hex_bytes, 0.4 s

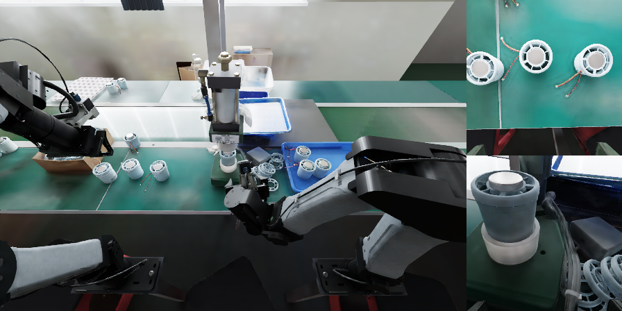R 35 486 334, -12 32 94, 98 -11 16, 82. L -372 345 327, 2 92 40, 100 -1 -1, 76. Camera 565, 0 74 67, 100 0 0

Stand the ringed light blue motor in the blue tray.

81263294B72795C8561C68008008008008008002E3
